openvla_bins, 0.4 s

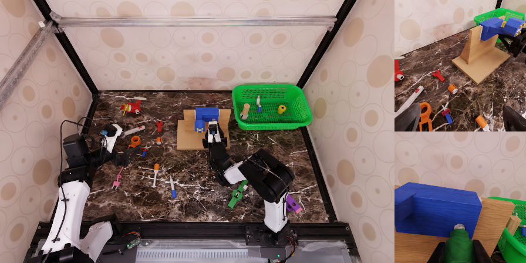R 75 -21 918, 0 -85 53, 99 -8 -12, 28. L -260 41 789, 62 -40 68, 75 56 -36, 90. Camera 912, 0 -53 -85

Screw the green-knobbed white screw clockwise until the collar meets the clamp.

128 128 128 128 127 128 120 128 128 128 128 128 128 252
